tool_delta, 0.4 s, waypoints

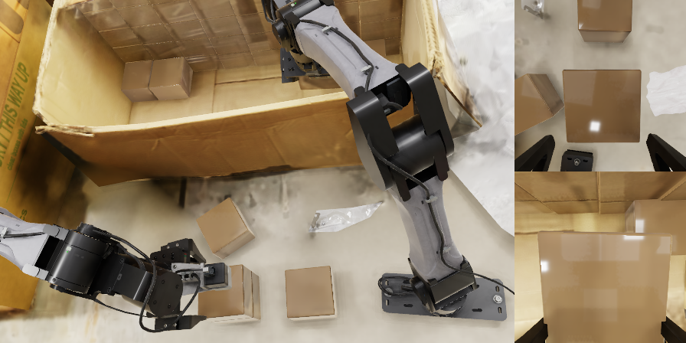R -59 713 533, 3 94 33, 100 0 -9, 78. L -285 702 113, 33 95 2, 5 0 -100, 92. Camera 853, -23 88 41, 97 25 0

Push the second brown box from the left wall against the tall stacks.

R502499578500500500486 L498503514500500500501
